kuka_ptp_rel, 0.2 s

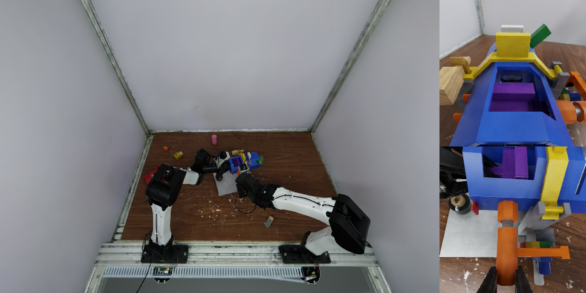R joints 52 86 52 -19 28 27, 288 -55 117, 69 13 -71, 25 -97 6, 20. L joints -22 117 57 39 51 16, 399 0 110, 24 -94 -23, -97 -25 1, 12. Camera -130 49 910, 64 2 -77, 0 -100 -2

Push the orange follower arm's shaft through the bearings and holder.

R: PTP_REL {A1 -0.56, A2 1.01, A3 0.91, A4 0.33, A5 -0.33, A6 -0.50}
R: GRIP(6.8)
L: GRIP(0.0)
